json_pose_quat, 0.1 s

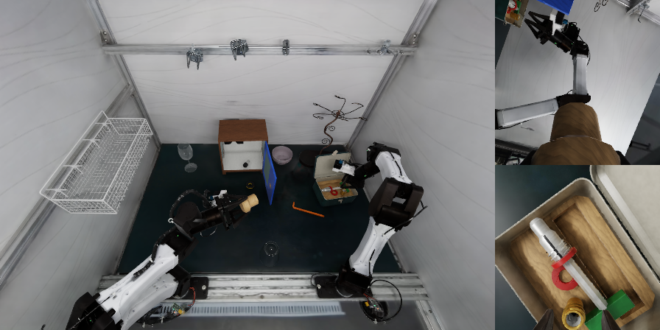R 401 -397 111, 14 34 -93, 90 -43 -2, 37. L 197 64 285, 37 -93 6, 34 19 92, 54. Camera -130 65 883, 64 -1 -77, -1 -100 1
{"right": {"position": [0.401, -0.397, 0.111], "rotation": [0.107, -0.831, -0.524, -0.153], "gripper": 0.037}, "left": {"position": [0.197, 0.064, 0.285], "rotation": [0.727, 0.637, 0.257, -0.006], "gripper": 0.054}}

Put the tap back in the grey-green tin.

{"right": {"position": [0.411, -0.418, 0.118], "rotation": [0.073, -0.907, -0.335, -0.245], "gripper": 0.038}, "left": {"gripper": 0.013}}
